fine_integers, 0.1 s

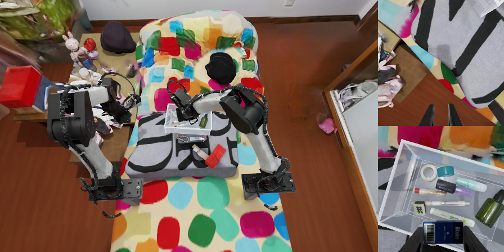R 366 18 128, 41 11 -90, 19 -98 -4, 46. L 326 300 174, 12 -16 -98, -77 -64 1, 16. Camera -174 21 996, 48 -2 -88, -4 -100 0
36612,1820,12822,-29786,-2695,-6639,4618,32563,29991,17432,27494,-12884,2621,1647

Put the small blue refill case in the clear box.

37459,2205,10501,-30759,-145,-6479,3496,32542,29997,17435,27504,-12882,2598,1643
